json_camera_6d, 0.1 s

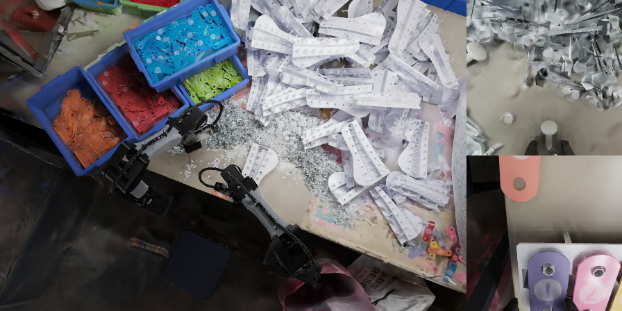R 45 161 1355, 4 23 97, 33 -92 20, 33. L -150 -52 1423, 12 14 98, 38 91 -17, 18. Camera 1408, 0 -18 -98
{"right": {"position": [0.045, 0.161, 1.355], "rotation": [-0.942, -0.315, 0.114, 0.332, -0.922, 0.199], "gripper": 0.033}, "left": {"position": [-0.150, -0.052, 1.423], "rotation": [0.917, -0.394, -0.059, 0.379, 0.909, -0.174], "gripper": 0.018}}

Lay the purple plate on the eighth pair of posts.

{"right": {"position": [0.045, 0.155, 1.333], "rotation": [-0.936, -0.337, 0.098, 0.350, -0.918, 0.186], "gripper": 0.038}, "left": {"position": [-0.149, -0.056, 1.403], "rotation": [0.922, -0.382, -0.068, 0.366, 0.915, -0.171], "gripper": 0.019}}
